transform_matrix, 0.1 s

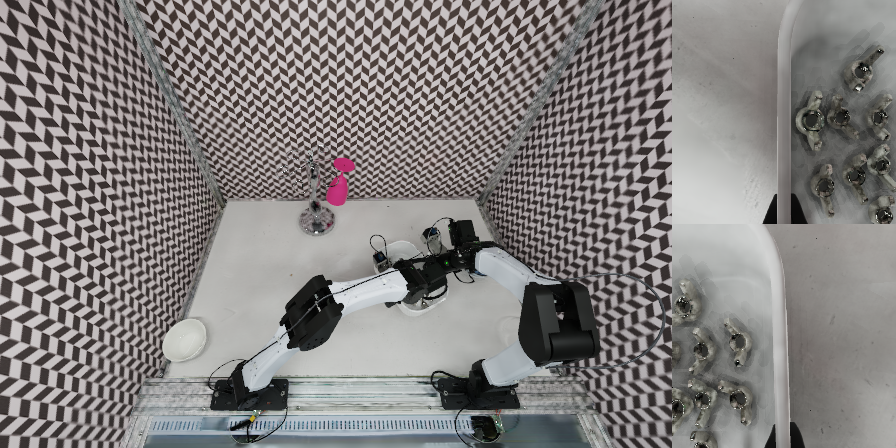R 348 -226 90, 34 34 -88, 41 -89 -19, 4. L 278 -92 93, 50 8 -86, 44 -88 17, 4. Camera -114 67 885, 63 0 -78, 0 -100 -1
right matrix: 0.844 0.414 0.341 0.348 0.299 -0.891 0.341 -0.226 0.445 -0.186 -0.876 0.090; gripper: 0.004
left matrix: 0.744 0.441 0.501 0.278 0.467 -0.880 0.081 -0.092 0.477 0.174 -0.862 0.093; gripper: 0.004

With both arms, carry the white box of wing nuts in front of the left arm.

right matrix: 0.831 0.421 0.363 0.347 0.293 -0.887 0.357 -0.223 0.472 -0.191 -0.860 0.111; gripper: 0.000
left matrix: 0.735 0.433 0.521 0.279 0.465 -0.882 0.076 -0.089 0.493 0.186 -0.850 0.113; gripper: 0.000
